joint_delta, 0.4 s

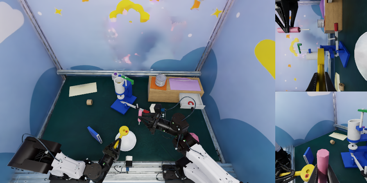R joints 30 42 25 14 -36 8, 203 -81 277, 43 90 -4, 88 -43 -19, 16. L joints -100 85 12 72 -74 90, 117 33 175, 90 -44 1, 1 1 -100, 13. Camera -131 -47 880, 63 -2 -77, -1 -100 2

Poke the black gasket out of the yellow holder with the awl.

R610545533589525405484 L500500500500500500487
